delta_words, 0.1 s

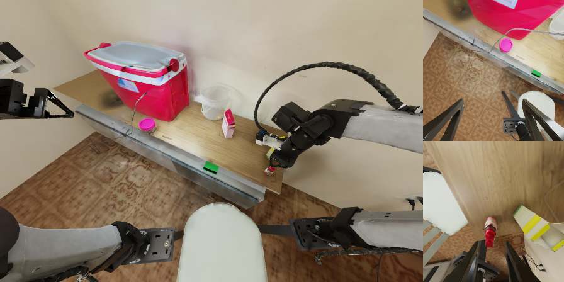R 260 417 207, -5 100 3, 68 1 73, 41. L -397 206 222, -3 88 48, 100 0 6, 93. Camera 511, 2 81 58, 100 -3 0

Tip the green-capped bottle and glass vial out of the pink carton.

R left 22 up 32 away 30 tipaway 3 ccw 7 tipleft 9 open 1 L right 0
